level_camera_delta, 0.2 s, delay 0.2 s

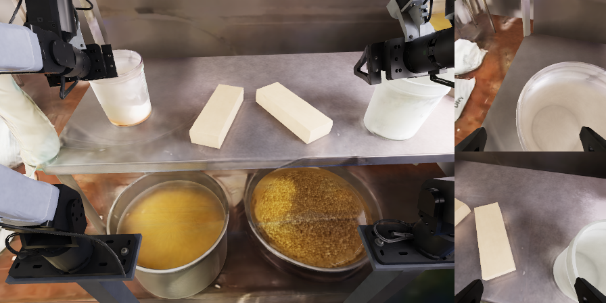R 298 265 495, -17 60 79, 98 -1 22, 92. L -328 299 574, -24 52 82, 96 1 28, 91. Camera 471, -1 71 70, 100 2 0

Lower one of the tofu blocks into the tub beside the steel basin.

R424549569509484498500 L553450482525551490501
